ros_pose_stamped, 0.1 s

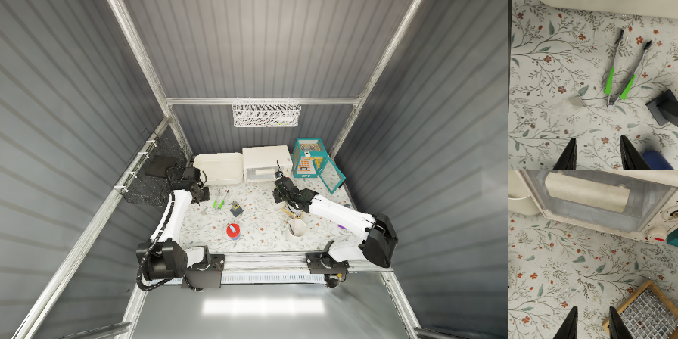R 307 -80 183, 68 19 -71, 32 -95 5, 29. L 276 327 175, 33 6 -94, 16 -99 0, 36. Camera -115 49 882, 63 0 -77, -1 -100 -1
right_pose: {position: {x: 0.3072, y: -0.0797, z: 0.1833}, orientation: {x: -0.911, y: -0.157, z: -0.379, w: 0.039}}
right_gripper: {position: 0.0286}
left_pose: {position: {x: 0.2762, y: 0.3266, z: 0.1747}, orientation: {x: -0.982, y: -0.081, z: -0.170, w: 0.016}}
left_gripper: {position: 0.0357}

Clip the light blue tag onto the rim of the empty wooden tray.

right_pose: {position: {x: 0.2884, y: -0.0518, z: 0.1816}, orientation: {x: -0.920, y: -0.162, z: -0.356, w: 0.031}}
right_gripper: {position: 0.0282}
left_pose: {position: {x: 0.2762, y: 0.3266, z: 0.1746}, orientation: {x: -0.982, y: -0.081, z: -0.170, w: 0.016}}
left_gripper: {position: 0.0351}
